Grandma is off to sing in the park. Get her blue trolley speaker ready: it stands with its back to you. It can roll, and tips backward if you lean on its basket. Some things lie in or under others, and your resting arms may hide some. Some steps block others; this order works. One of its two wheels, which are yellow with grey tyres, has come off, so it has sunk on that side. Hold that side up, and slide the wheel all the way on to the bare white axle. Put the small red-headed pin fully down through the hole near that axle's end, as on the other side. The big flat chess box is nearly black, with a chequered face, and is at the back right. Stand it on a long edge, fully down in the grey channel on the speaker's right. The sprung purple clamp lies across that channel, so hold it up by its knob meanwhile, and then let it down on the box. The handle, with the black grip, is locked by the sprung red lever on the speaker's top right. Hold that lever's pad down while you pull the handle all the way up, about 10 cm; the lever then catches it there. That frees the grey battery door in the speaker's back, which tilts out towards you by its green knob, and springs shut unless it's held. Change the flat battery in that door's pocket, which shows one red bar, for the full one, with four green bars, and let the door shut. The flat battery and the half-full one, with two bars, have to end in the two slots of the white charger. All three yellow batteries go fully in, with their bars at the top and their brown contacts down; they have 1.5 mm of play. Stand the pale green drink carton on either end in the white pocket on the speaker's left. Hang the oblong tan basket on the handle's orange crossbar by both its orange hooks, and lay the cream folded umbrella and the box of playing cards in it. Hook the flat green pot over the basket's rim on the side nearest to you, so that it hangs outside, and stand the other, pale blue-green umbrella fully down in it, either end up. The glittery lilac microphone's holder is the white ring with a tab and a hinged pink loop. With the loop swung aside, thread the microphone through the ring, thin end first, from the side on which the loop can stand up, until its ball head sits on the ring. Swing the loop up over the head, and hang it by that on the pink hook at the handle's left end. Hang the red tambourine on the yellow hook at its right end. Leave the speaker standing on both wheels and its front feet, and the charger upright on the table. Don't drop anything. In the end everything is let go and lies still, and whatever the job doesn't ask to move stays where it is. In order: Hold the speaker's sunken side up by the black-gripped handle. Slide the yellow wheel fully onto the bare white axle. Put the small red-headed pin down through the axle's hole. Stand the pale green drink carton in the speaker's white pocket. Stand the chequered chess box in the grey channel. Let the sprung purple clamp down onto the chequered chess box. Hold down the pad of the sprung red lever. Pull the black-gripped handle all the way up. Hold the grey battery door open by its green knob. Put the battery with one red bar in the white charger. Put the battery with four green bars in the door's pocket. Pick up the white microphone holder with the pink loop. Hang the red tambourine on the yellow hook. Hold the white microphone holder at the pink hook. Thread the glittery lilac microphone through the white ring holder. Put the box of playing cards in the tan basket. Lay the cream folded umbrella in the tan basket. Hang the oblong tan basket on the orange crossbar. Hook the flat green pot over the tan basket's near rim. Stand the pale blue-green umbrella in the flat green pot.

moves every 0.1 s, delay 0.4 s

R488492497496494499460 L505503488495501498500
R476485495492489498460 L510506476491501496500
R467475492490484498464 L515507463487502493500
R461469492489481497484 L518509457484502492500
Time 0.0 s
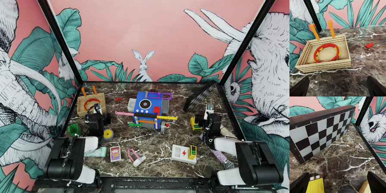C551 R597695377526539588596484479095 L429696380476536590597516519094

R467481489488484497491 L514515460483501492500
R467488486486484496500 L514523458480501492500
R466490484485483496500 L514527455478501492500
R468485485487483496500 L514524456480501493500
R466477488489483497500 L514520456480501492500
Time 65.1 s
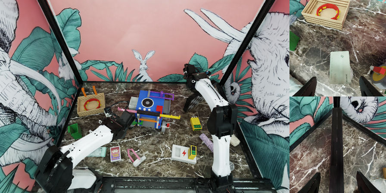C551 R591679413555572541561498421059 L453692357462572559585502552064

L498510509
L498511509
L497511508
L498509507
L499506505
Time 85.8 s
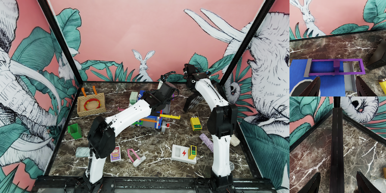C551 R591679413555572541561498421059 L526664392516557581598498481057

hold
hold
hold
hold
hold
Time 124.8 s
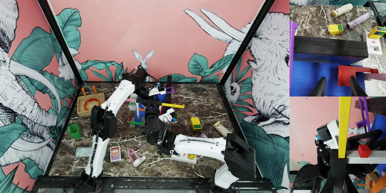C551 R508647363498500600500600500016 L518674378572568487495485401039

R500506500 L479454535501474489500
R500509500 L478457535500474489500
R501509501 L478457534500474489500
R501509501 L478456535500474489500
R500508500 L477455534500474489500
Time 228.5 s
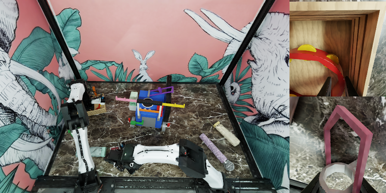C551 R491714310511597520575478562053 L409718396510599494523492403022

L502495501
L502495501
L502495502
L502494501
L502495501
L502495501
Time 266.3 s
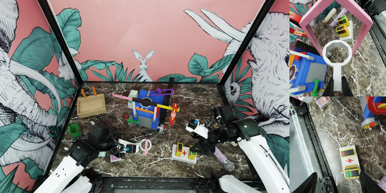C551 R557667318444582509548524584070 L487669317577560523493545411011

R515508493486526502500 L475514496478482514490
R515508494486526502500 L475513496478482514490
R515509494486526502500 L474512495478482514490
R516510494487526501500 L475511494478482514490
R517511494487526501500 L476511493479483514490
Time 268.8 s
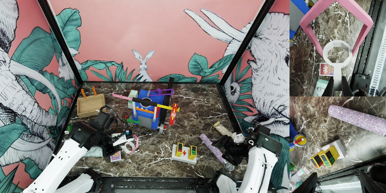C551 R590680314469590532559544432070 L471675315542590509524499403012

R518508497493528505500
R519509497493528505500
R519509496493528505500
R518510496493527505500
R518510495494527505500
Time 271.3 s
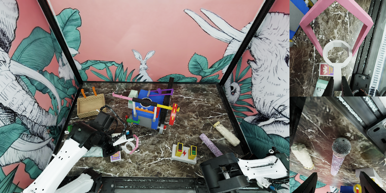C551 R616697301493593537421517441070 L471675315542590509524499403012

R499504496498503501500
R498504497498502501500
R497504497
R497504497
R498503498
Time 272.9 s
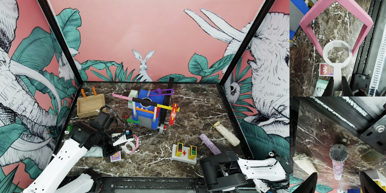C551 R616700299494593535415514449070 L471675315542590510525499403012

R502499502
R501499502
hold
hold
hold
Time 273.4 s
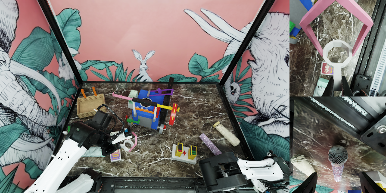C551 R616701299494594535414513450070 L470675317542590512529499404012

hold
R500500500
hold
R500500499
hold
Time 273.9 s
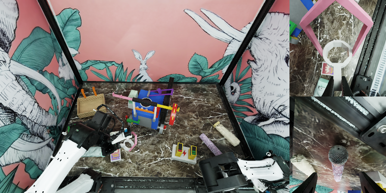C551 R616701300494594535415514449070 L470674317543589514530500405012

hold
hold
hold
hold
hold
L500500500
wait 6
R497503511500501501500 L495497512502493498490
R495505522 L489494524503486496490
R495516522 L483491535505479495490
R499524516500506500500 L482488539505478494490
R504530508500508500500 L481486539505477493490
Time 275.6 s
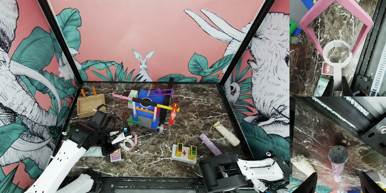C551 R616701300495594535415514449070 L469674317543589514531500405012

R507530505501506499500 L480484539504477493490
R509527504501504498500 L480483536504477492490
R509526504501503498500 L480483533504477491490
R508517504501502497500 L480484530504477490490
R508509504501502497500 L480484529505477489490
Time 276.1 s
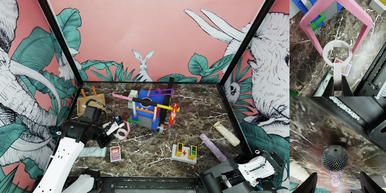C551 R612710305492594534415512448070 L460672331538587531560503420012

R507502504501502497500 L481483531506477488490
R505501503 L482482533507477487490
R502501502 L482481538508478487490
R501501501 L482479543509478487490
L487481536508484490490
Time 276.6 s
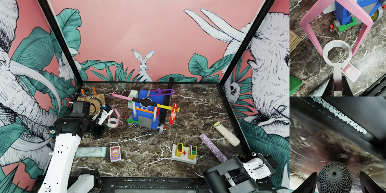C551 R614716306494593535414513450070 L449669342532583546584498447012

L490481539510488493490
L493481540511491496490
L492481542512492498490
L492482539511493499490
L492483530510494500490
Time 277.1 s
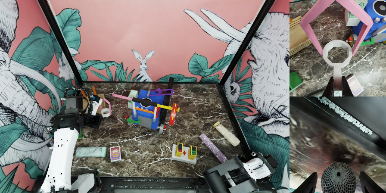C551 R614717306495593535414514451070 L443666354528577557594490468012

L496484526509497502490
L499485523509499503490
L502486522508500504490
L501488520508501504490
L501487519508501504490
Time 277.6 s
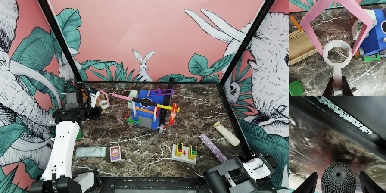C551 R614717306495593535414514451070 L441664364524573564596491474012

L500488518508501504490
L501487518507501505490
L501488517507501504490
L501488515507501503490
L499489511506500503490
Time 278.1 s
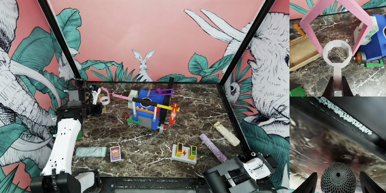C551 R614717306495593535414514451070 L442663368523571567596494473012

L500490509505500502490
L500491508505501502490
L500491508505501502490
L500491508505501502490
L500492507504501502490
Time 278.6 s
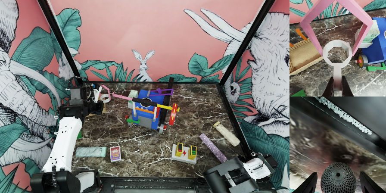C551 R614717306495593535414514451070 L442662370522570568596497473012

L500494505503501501490
L500497503
hold
hold
hold
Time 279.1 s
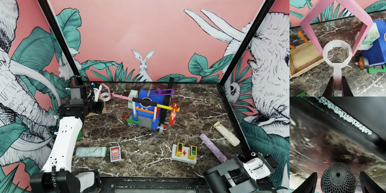C551 R614717306495593535414514451070 L442660372521567571596499472012

hold
R500500500500500500460 L510500498
R500500500500500500460 L520500495
R500500500500500500460 L527500494501500500490
R500500500500500500460 L526499492
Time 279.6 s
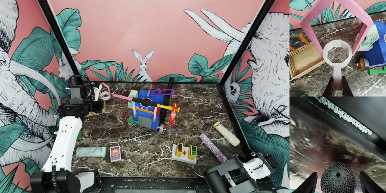C551 R614717306495593535414514451070 L442660373521567571596500472012

R500500500500500500460 L518499491501496499490
R500500500500500500460 L511500490500495498490
L502503492499494498490
L498504492499495499490
L495505486499496499490
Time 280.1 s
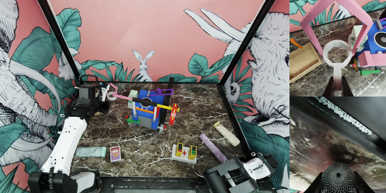C551 R614717306495593535414514451047 L454659372524566571594502466012

L493505480500497498490
L492505475500497498490
L492505473500497498490
L493504475500498498490
L492506475499498498490
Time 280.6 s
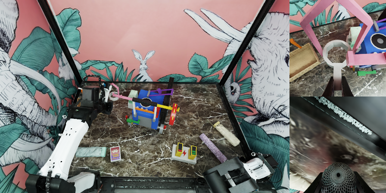C551 R614717306495593535414514451047 L454658369522566572595502469012

L492505476499498497490
L493505475499499497490
L496507481498499497490
L497506483498500498490
L498505485498500498490
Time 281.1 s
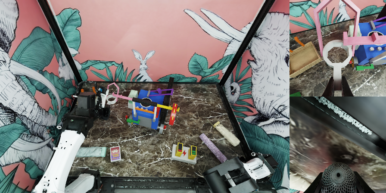C551 R614717306495593535414514451047 L452656361522561576595503470012

L498505485
L498503485499500498490
L498504486
L498503487499501498490
L498503488499501498490
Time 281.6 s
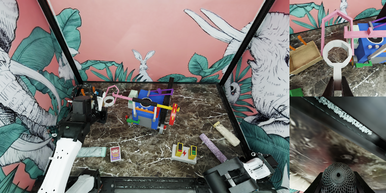C551 R614717306495593535414514451047 L451654358522559577596502471012

L499504490
L500505491
L501506493
L500506493
L500506493
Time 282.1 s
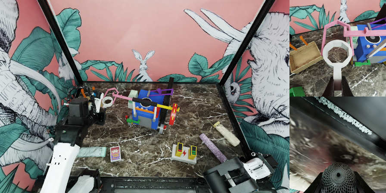C551 R614717306495593535414514451047 L450652355522558579596502471012

L500506493
L500506495
L500506497
L500505499
L500504499
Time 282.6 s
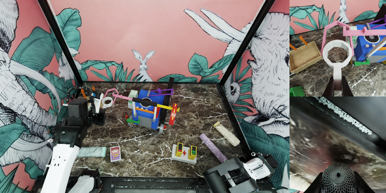C551 R614717306495593535414514451047 L450652354523558578596501471012

hold
hold
hold
hold
hold
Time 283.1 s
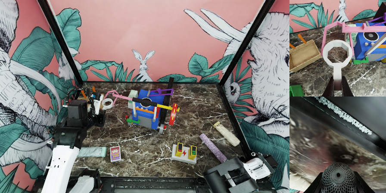C551 R614717306495593535414514451047 L450653353524559577596500470012

R500485502 L497508493
R499470503 L495517485
R500470503 L495515486
R499464508502495497490 L503513485502506500490
R493463510503490496490 L510514484502512500490
R492463511503489496490 L512516484501513500490
R493459514504486493490 L518516482501518500490
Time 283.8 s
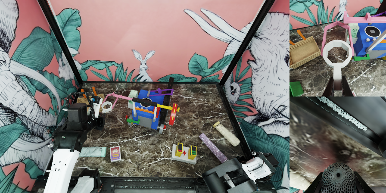C551 R615711306496594534415515450047 L448658349523560577596500472012

R491458516504483492490 L523516480501522500490
R493468513504486493490 L519513484501518500490
R494466513505485492490 L521514481500520500490
R494464514504483491490 L523514479501522500490
R495468513504485492490 L519513483500518499490
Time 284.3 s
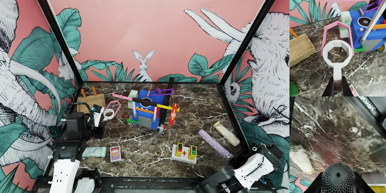C551 R612697311497593536426522436047 L452665342536559572590500456012

R495464514506484490490 L521515480499520499490
R493464514506483489490 L523516478500523499490
R488459516508478488490 L527520473500526499490
R486457516511477487490 L528522470499528499490
R484459513511478487490 L529521469500528499490
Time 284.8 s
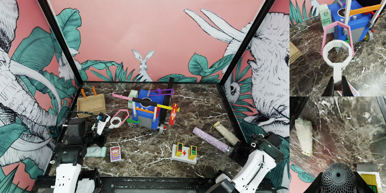C551 R609687315498593538442530424047 L458671336551559563578500437012

R482460512511477488490 L530520468500529499490
R481460513512477488490 L530521467500530499490
R482461513512477488490 L529520468499529498490
R481462512513477488490 L527519470500527498490
R481461511514477489490 L525518471499525498490
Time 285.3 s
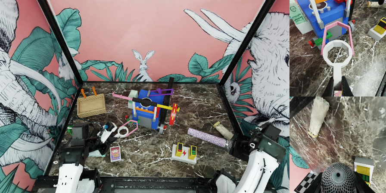C551 R602673320498589546472543414047 L467680326567560544555500416012

R481462510515478489490 L517511480499518498490
R479461510516477490490 L510503489500510498490
R478462510517477490490 L506498495500505497490
R478461511517477491490 L505498496500504497490
R477462511518476492490 L505499496499504497490
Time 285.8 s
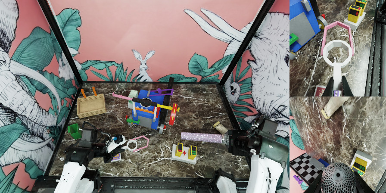C551 R594662322494583555504555417047 L475687316576560523529500404012

R477460512520476492490 L504499495499503498490
R475460512521476493490 L503499496498502498490
R474459513522475494490 L502500497
R473457513523475494490 L501500498
R473456514524476495490
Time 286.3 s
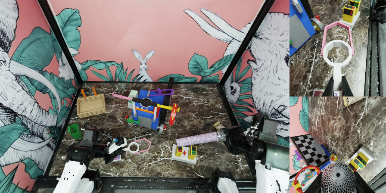C551 R586654323485578561529562428047 L475687316578559522526501404012

R471456514525475496490
R472456514525476497490
R471455514525475497490
R469454514526474497490
R468455515526474498490
